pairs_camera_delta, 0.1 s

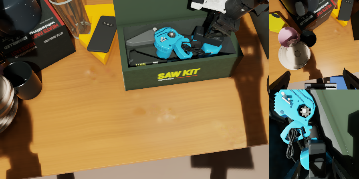R 224 -185 731, -40 27 88, 27 -88 39, 56. L -320 -63 502, 6 3 100, 100 1 -6, 92. Camera 711, -4 -45 -89

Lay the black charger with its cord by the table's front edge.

R: position x=+0 y=+1 z=+1 rotation rx=-0.2 ry=-0.9 rz=-1.3 grip=+1 | L: position x=+0 y=+0 z=+0
